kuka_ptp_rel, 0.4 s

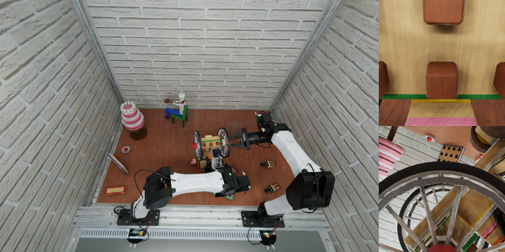R joints 4 87 77 -63 -66 81, 292 -131 249, 5 92 -40, -91 -12 -39, 28. L joints -79 116 98 -74 -69 -90, 227 -42 199, 91 19 -37, 19 -98 -4, 31. Camera -115 67 889, 62 0 -79, 1 -100 1

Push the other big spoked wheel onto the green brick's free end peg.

R: PTP_REL {A1 1.09, A2 -0.85, A3 -0.75, A4 2.19, A5 0.32, A6 2.45}
R: GRIP(0.0)
L: GRIP(0.0)
